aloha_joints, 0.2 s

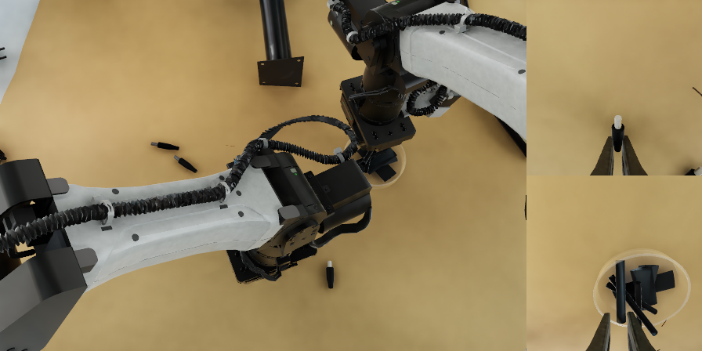R joints 26 119 89 -60 0 98, 349 -136 43, -1 0 -100, -95 -32 1, 16. L joints -62 116 79 -57 -6 -84, 180 9 23, 6 10 -99, 38 -92 -7, 8. Camera 2 -3 711, 40 2 -92, 1 -100 -1
[-1.082, 2.021, 1.370, -0.986, -0.099, -1.468, 0.09, 0.461, 2.081, 1.557, -1.052, -0.006, 1.707, 0.17]

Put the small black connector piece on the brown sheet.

[-1.142, 1.977, 1.384, -0.975, -0.103, -1.363, 0.03, 0.461, 2.081, 1.557, -1.052, -0.006, 1.707, 0.17]
